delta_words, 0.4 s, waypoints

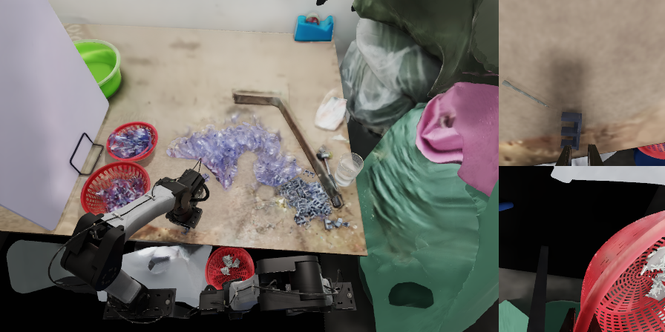R -40 1032 105, -4 98 21, -27 -21 94, 10. L -202 912 315, -1 100 -1, 94 0 -34, 14. Camera 957, 1 86 51, 100 -1 0

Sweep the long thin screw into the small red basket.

R right 0 tipaway 0 close 8 L left 65 down 2 away 38 cw 44 close 1
